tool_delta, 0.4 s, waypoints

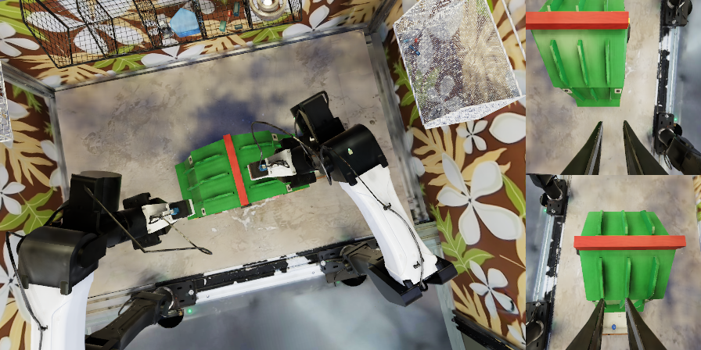R 30 601 62, -53 84 -12, -25 -2 97, 26. L -204 584 -40, 41 90 12, 27 1 -96, 27. Camera 867, 0 100 8, 100 0 0

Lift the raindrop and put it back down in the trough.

R495430458503499500499 L500501500500500500501
